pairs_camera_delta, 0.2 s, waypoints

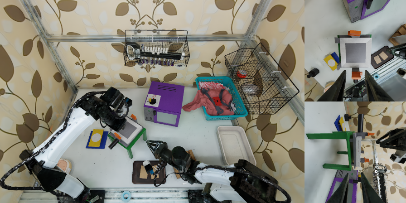R -15 211 793, -79 -37 49, -12 -69 -71, 25. L -153 111 757, 18 42 89, 80 46 -38, 40. Camera 907, -1 -63 -78

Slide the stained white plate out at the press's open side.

R: position x=-19 y=-11 z=-4 rotation rx=+2.4 ry=-2.5 rz=+0.5 grip=-1 | L: position x=+0 y=+0 z=+0
